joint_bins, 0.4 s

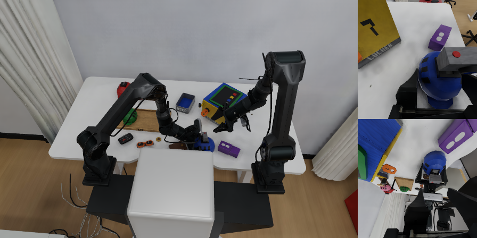R joints 5 113 -36 79 41 17, 246 -137 148, 2 65 -76, -99 -8 -10, 61. L joints -44 150 -61 42 -44 -5, 225 -88 20, 5 -75 -65, -100 -8 1, 87. Camera -478 -11 983, 67 3 -74, 5 -100 0

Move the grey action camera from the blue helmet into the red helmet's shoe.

132 136 124 128 126 130 153 124 131 127 116 128 130 116
